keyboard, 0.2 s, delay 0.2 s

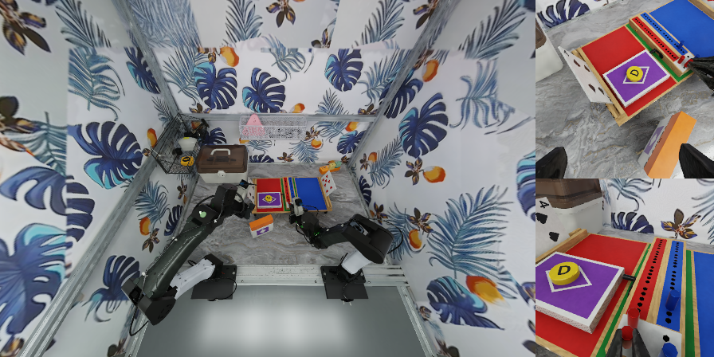R 136 781 437, -39 24 89, 92 1 40, 9. L -97 629 370, 37 68 63, 86 0 -51, 89. Camera 899, 1 78 63, 100 -1 0

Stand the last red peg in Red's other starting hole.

R> d2 f5 s2 k1 l1 x9
